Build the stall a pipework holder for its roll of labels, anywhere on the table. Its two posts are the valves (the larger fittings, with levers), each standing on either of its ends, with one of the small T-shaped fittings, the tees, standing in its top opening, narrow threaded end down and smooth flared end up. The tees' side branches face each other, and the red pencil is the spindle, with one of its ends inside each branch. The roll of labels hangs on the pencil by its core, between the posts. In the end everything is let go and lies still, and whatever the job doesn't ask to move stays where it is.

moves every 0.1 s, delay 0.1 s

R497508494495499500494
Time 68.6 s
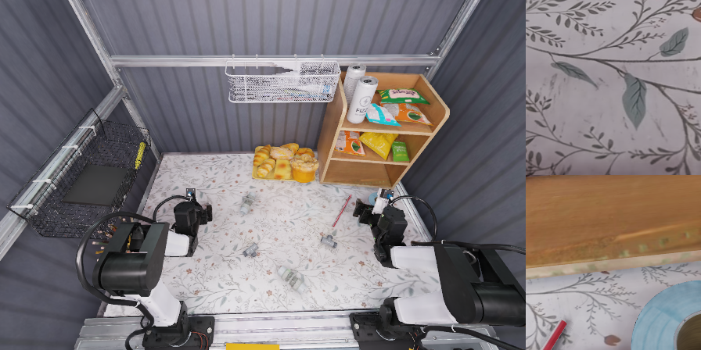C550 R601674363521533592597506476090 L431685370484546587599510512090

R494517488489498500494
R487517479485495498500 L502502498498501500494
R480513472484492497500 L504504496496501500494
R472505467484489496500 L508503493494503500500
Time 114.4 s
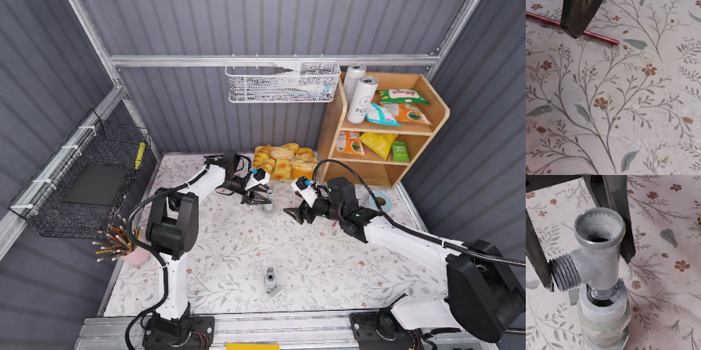C550 R521657353426545551557502582078 L507661361591538484483499401040

L499503500
L499504499
L499505500
L500505500
L500504501
L500504501
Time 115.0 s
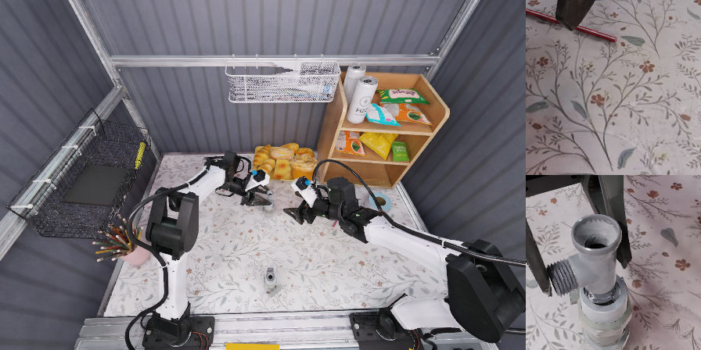C550 R521657353426545551557502582078 L507662360591539484484498401040

L500504501
L500505501
L500507501
L500509501
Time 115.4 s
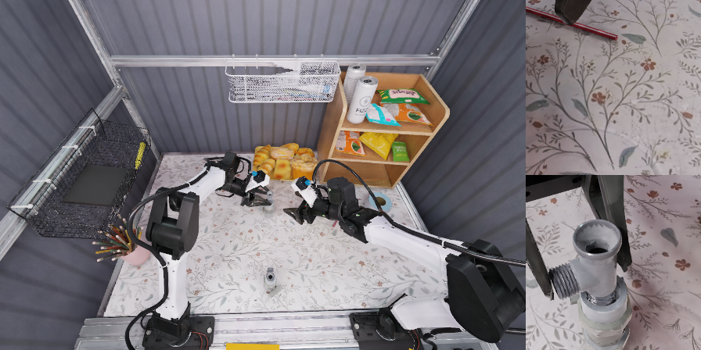C550 R521657353426545551557502582078 L507663360591538484484499401040

L499510500
L500500500500500500490
hold
hold
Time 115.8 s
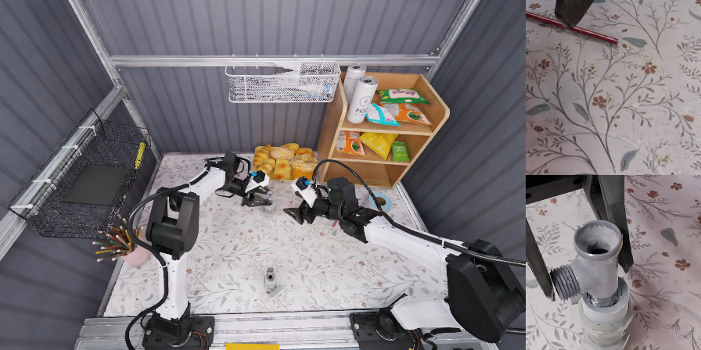C550 R521657353426545551557502582078 L508663360591537484483499401040

hold
L500498500
L500496500
L500494501
L500493501
L500493501
L500494501
L500493502
L500493502
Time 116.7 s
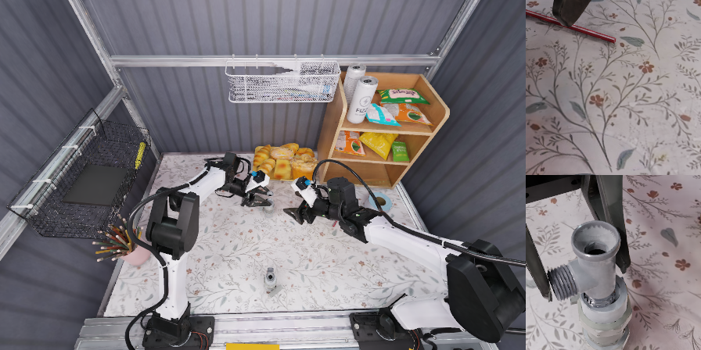C550 R521657353426545551557502582078 L507663360591538484483498401040

L500494502
L501495501
L500497500
L500497500
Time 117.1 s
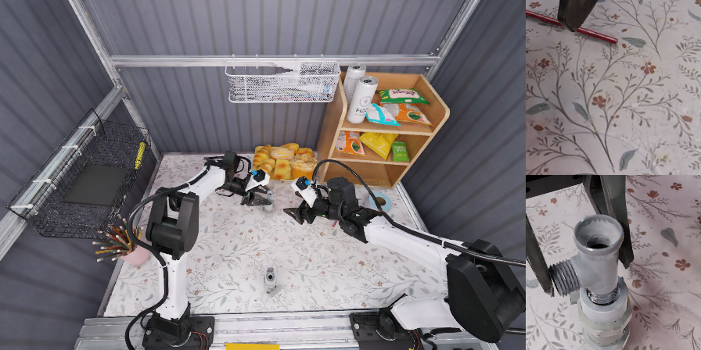C550 R521657353426545551557502582078 L507662360591538484484498401040

L500497500
L500497500
L500497500
L500497500
L500497500
L500498500
L500498500
L500498500
L500498500
L500498500
L500498500
L500498500
L500498500
L500498500
L500498500
L500498500
L500498500
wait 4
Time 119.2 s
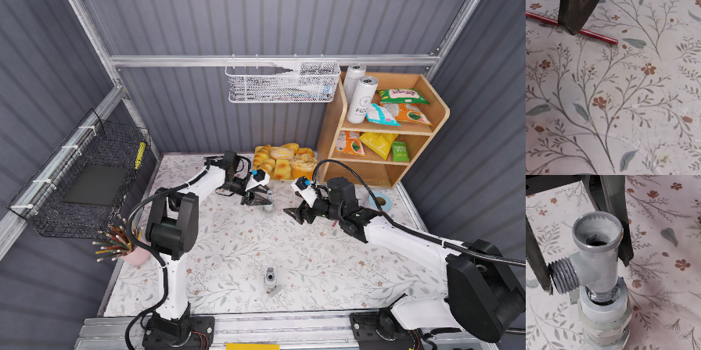C550 R521657353426545551557502582078 L507661360591538484483499401040

hold
L500501501
L499502501
L498502502
L498503502
L499504502
L499506501
L499507501
L500508501
L500509501
L499511501
L499514500
L499517500
L499518499
L499521498
L499523498497500500490
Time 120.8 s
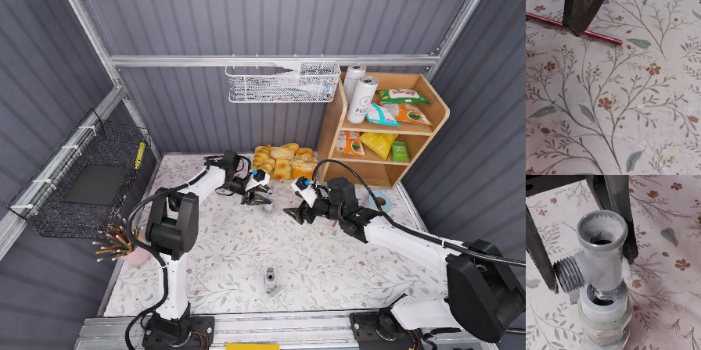C550 R521657353426545551557502582078 L508661361591538485483501401040

L499523498497500500490
L499521498496500500490
L499518499496500500490
L499518498495500501490
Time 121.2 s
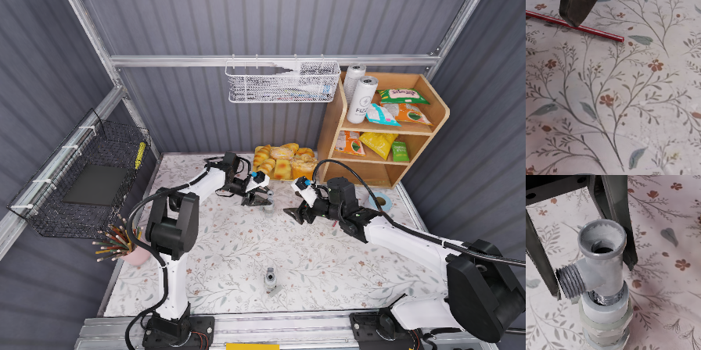C550 R521657353426545551557502582078 L508663361592537486483503401040

L499518497495500501490
L498518497495500501490
L498518497495500501490
L498517497495500501490
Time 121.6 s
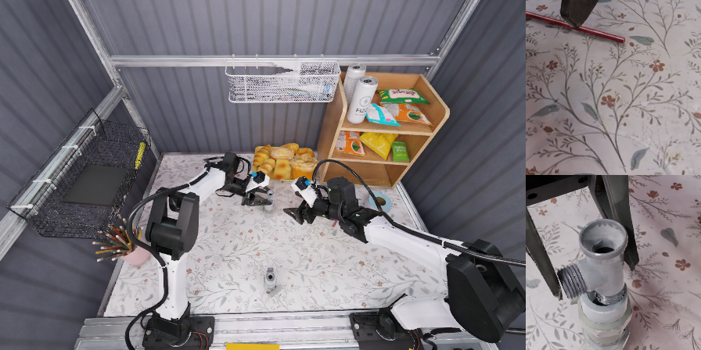C550 R521657353426545551557502582078 L508663361592537486483504401040

L498517498495500501490
L500500500500500500490
L500500500500500500490
hold
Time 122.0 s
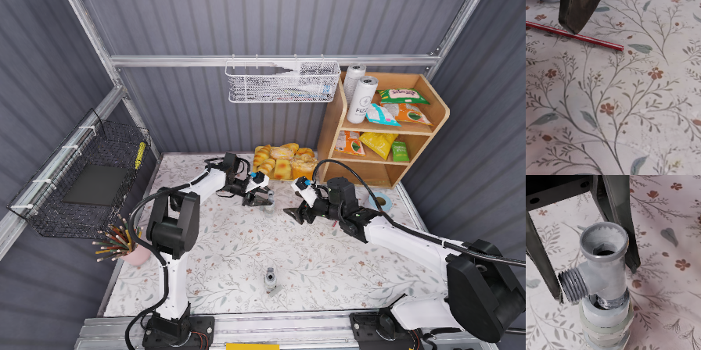C550 R521657353426545551557502582078 L508663361593534485482504402040

hold
L499498500
L499496500
L499495500
L499494500
L499494500
L499494500
L499494500
L499494500
L499494501
L500494501
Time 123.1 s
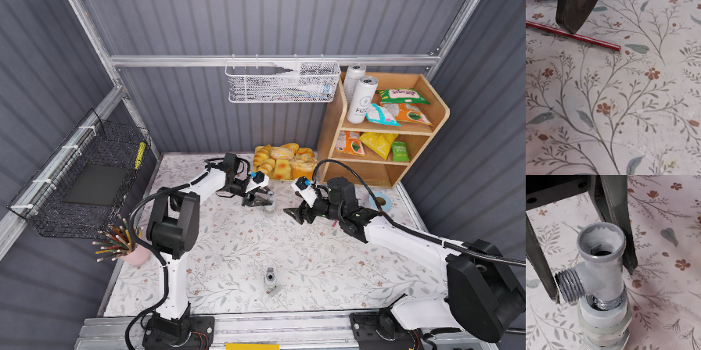C550 R521657353426545551557502582078 L508663360593535484482502402040

L500495502
L500495502
L500495502
L500495502
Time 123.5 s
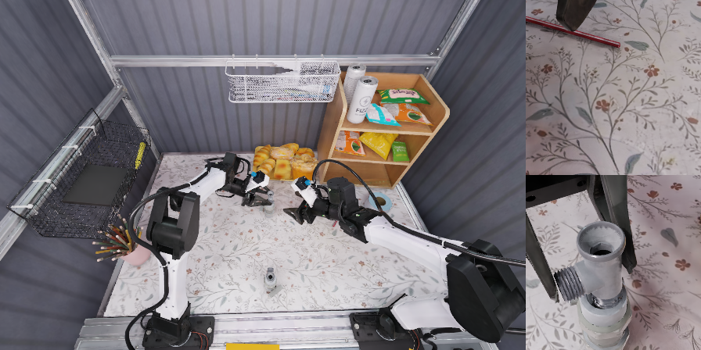C550 R521657353426545551557502582078 L508663361592536484483501402040

L501495501
L501495501
L501495501
L500495501
L501495501
L501495501
L500495501
L500496500
L500496500
L500496500
L500496500
L500496500
L500497500
L500498500
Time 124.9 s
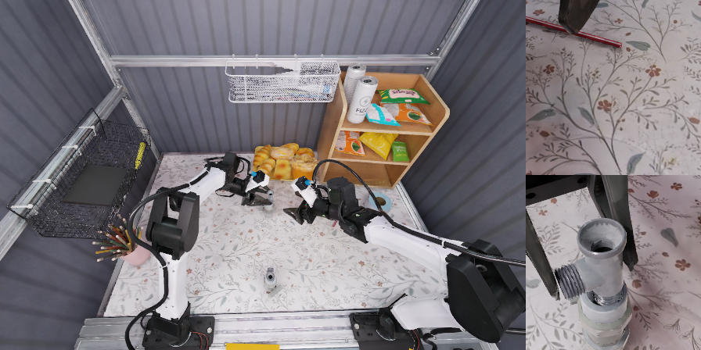C550 R521657353426545551557502582078 L508662361592536485483502402040

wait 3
L498498499
L496496499
L496496499
L496497498
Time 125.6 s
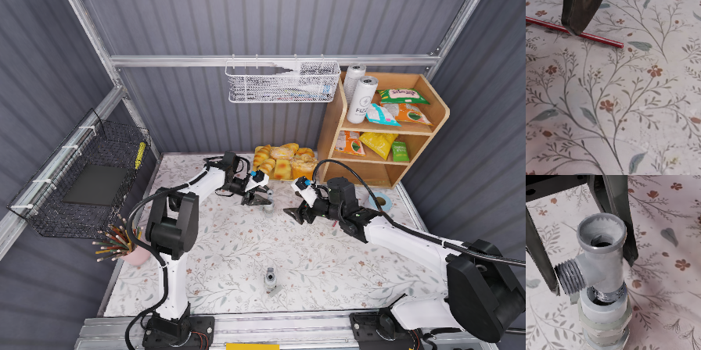C550 R521657353426545551557502582078 L507661361592536485483503401040

L498499497
L499500496
L500500497
L500500497
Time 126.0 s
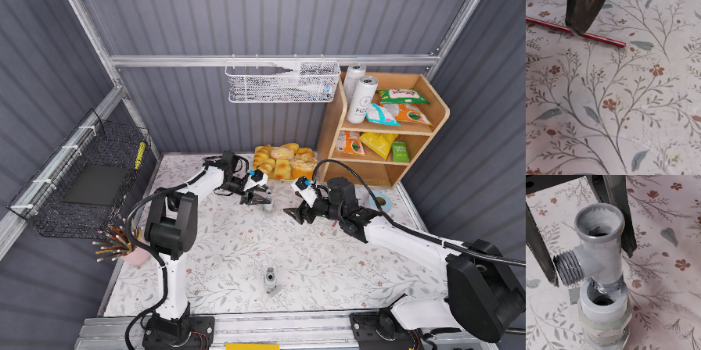C550 R521657353426545551557502582078 L507661361592536486483504402040

L500500497
L500500497
L500500497
L500500498
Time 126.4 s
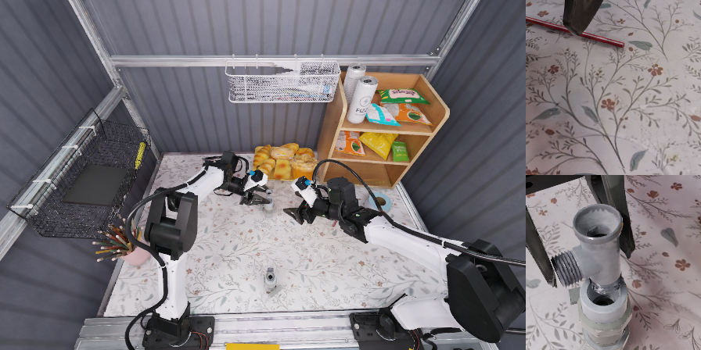C550 R521657353426545551557502582078 L507661361592536485483504402040

hold
hold
hold
hold
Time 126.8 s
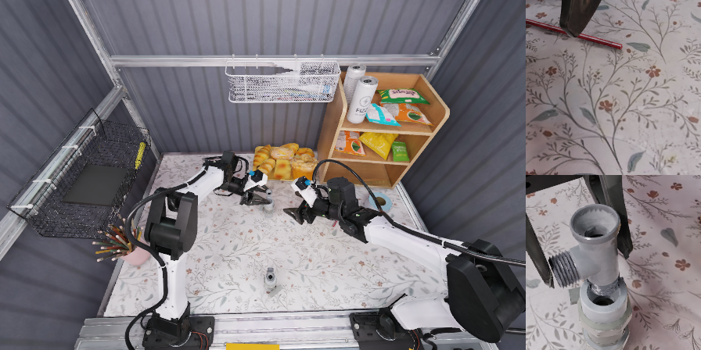C550 R521657353426545551557502582078 L507661361592535485483503402040

L500502499
L500503499
L500504499
L500505499
L500506499
L500508499
L500508499
L500509499
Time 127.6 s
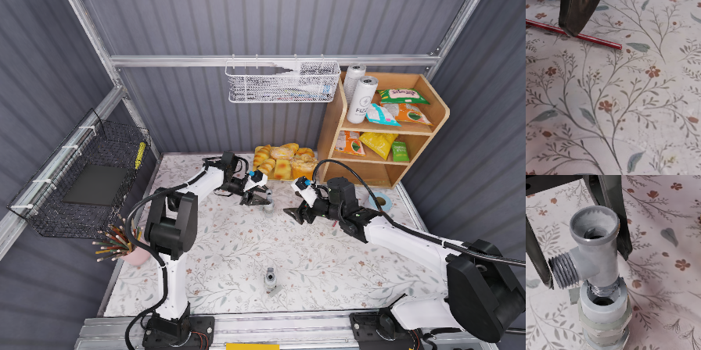C550 R521657353426545551557502582078 L507661361592535485483503402040

L500509499
L500510499
L500511499
L500514499
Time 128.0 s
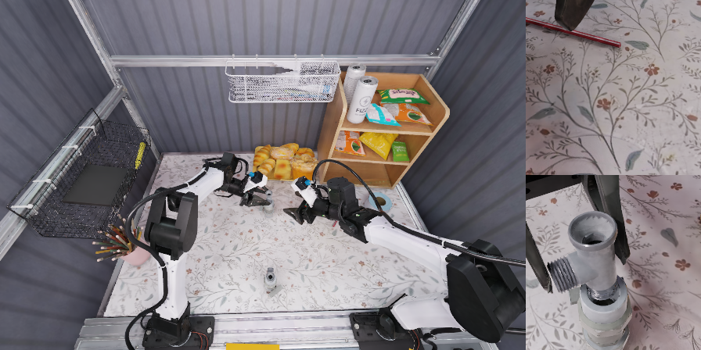C550 R521657353426545551557502582078 L507662360592535485483503402040

L500514499
L500515500
L500516500
L500517500
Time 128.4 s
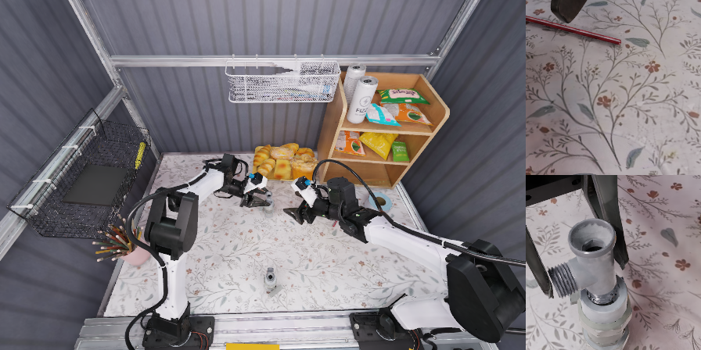C550 R521657353426545551557502582078 L506664360592535485483504402040

L500516500
L500515500
L500514500
L500514499
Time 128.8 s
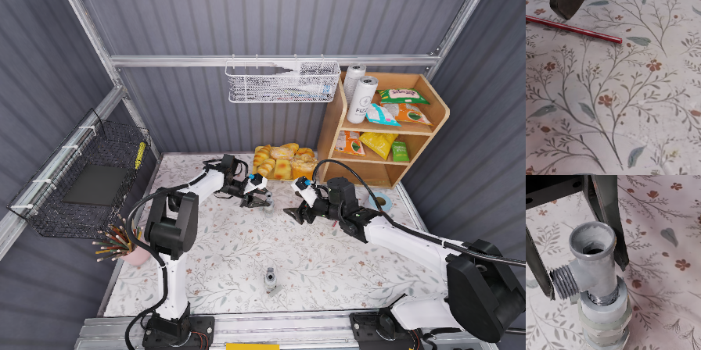C550 R521657353426545551557502582078 L507664360593535485483505402040

L500514499497500501490
L500514499497500501490
L500513499497500501490
L500512500
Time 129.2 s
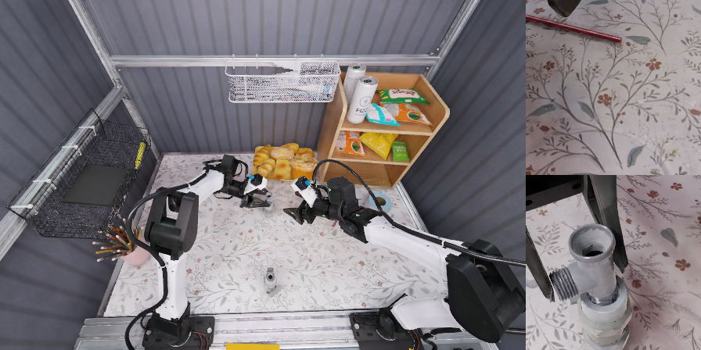C550 R521657353426545551557502582078 L506664360593535485483505402040

L500511500
L500508500
L500504500
hold
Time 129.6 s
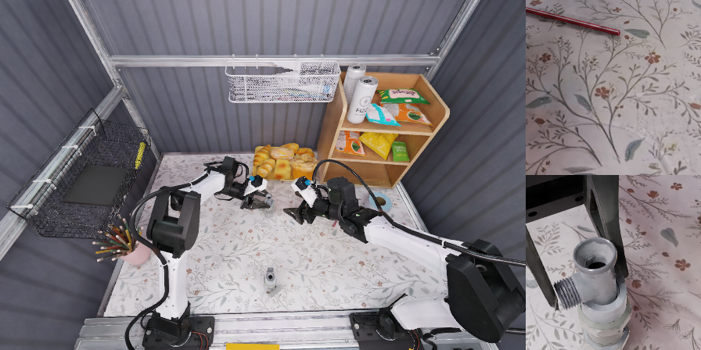C550 R521657353426545551557502582078 L507667360592535485483503402040

hold
hold
R505503501498505499460
R511507502496509498460
R521512499491517497475
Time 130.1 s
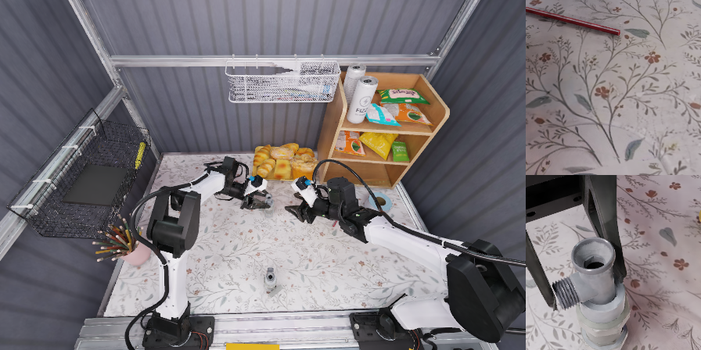C550 R522657354428546552559502580039 L507667360592535485483503402040

R529516495486522495495
R537519489483527495500
R542522486482530494500
R545526484480532493500
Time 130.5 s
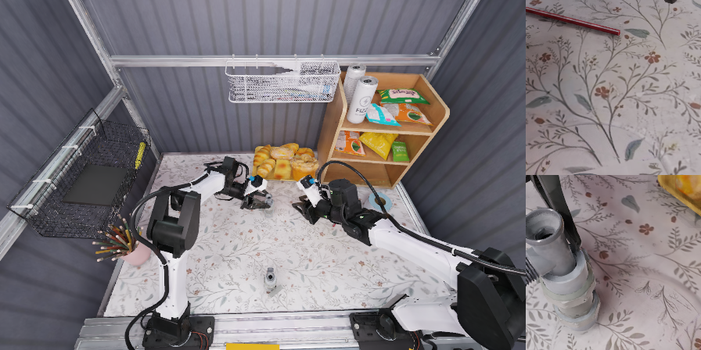C550 R530659353442554561575507566035 L507667360592535485483503402040

R546527483479533493500
R547527483479533493500
R548526483480533493500
R547522483481533493500
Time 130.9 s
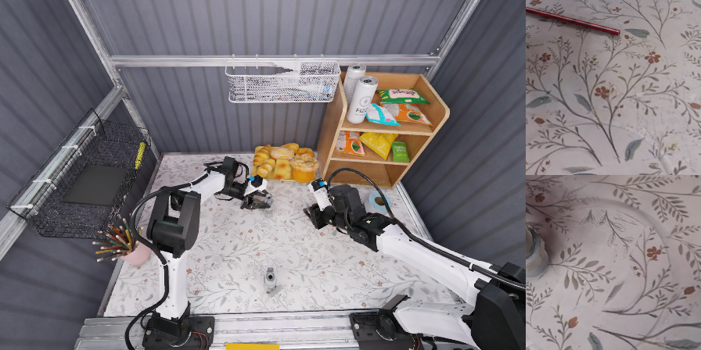C550 R541665350463568563591512540035 L507667360592535485483503402040

R545518484482533493500
R544514485483533493500
R544511486483533494500
R544513487484533493500
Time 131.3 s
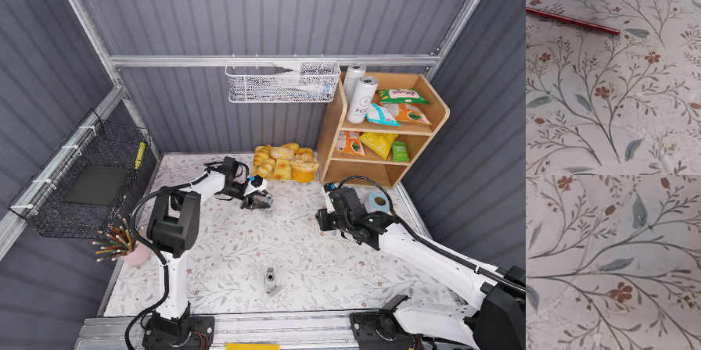C550 R552669346484580558599512510035 L507667360592535485483503402040

R545516488483532492500
R543516490485530491500
R541513491487527491500
R533510491490521492500
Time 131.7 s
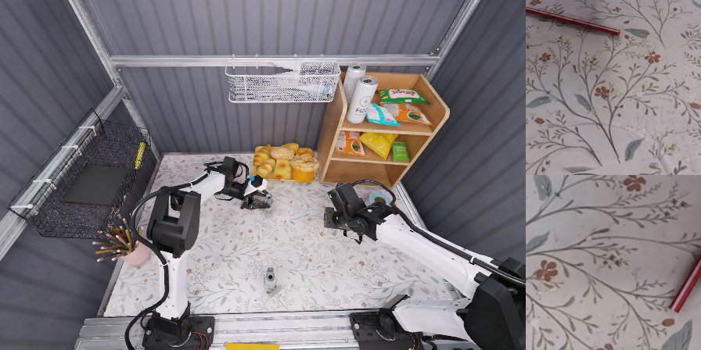C550 R561673345503588548598507482035 L507667360592535485483503402040

R528508491492516493500
R521506491494511494500
R516504493495508495500
R513503494497505496500
